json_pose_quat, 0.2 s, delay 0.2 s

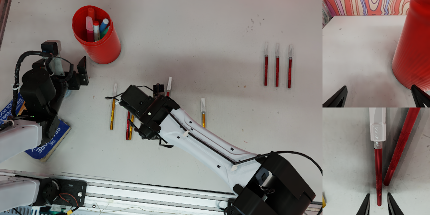R 208 11 19, -1 -1 -100, 17 -99 0, 25. L 378 304 57, 89 4 -45, 4 -100 -1, 93. Camera 140 4 746, 18 2 -98, 11 -99 0
{"right": {"position": [0.208, 0.011, 0.019], "rotation": [0.003, 0.996, 0.084, -0.007], "gripper": 0.025}, "left": {"position": [0.378, 0.304, 0.057], "rotation": [0.014, -0.852, -0.016, -0.522], "gripper": 0.093}}

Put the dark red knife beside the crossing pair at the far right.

{"right": {"position": [0.207, 0.008, 0.007], "rotation": [0.017, 0.996, 0.083, -0.017]}}
